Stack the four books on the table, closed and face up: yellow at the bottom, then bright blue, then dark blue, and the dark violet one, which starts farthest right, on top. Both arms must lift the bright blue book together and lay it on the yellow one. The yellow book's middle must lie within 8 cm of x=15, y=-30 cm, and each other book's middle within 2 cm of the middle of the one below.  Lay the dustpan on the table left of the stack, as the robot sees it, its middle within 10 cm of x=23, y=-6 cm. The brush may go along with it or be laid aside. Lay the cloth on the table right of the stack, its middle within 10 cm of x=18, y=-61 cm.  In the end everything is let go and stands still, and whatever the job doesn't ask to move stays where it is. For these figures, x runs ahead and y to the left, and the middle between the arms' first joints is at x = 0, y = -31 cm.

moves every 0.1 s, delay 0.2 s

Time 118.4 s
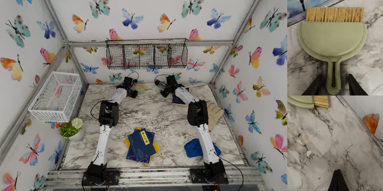C550 R534713435465577552559475577000 L479716434529579553588500452045

R482516481495490498500 L500498501
R488516484495493499500
R491515486495495499500
R493514488495496499500
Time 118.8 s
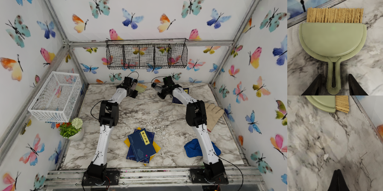C550 R529714432461579548551475582000 L479716435529579554588501452045

R493513489496497499500
R493512490496497500500
R493512491496497500500
R493512491496497500500
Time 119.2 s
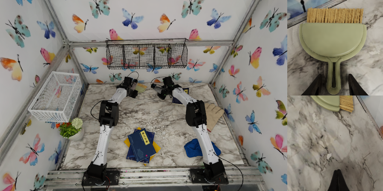C550 R529715431461579547550475583000 L479716435529579554588501452045

R494512492496498500500
R496511494497499500500
R499510496
R501509497
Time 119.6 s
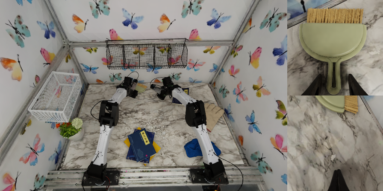C550 R527715429460580545548476584000 L479716435529579554588501452045

R502507499
R501504500
R501503501
R501503501
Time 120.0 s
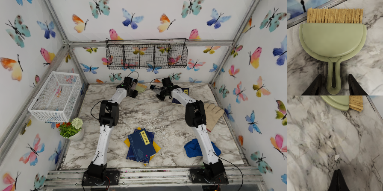C550 R527717428460581544548478585000 L479716435529579554588501452045

R501503501
R501502501
R501503501
R501503501
R501502501
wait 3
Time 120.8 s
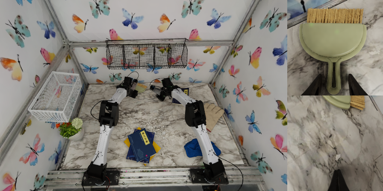C550 R527718428460581543548478585000 L479716435529579554588501452045

hold
hold
R501495500 L500500500500500500469
R501491499 L500500500500500500469
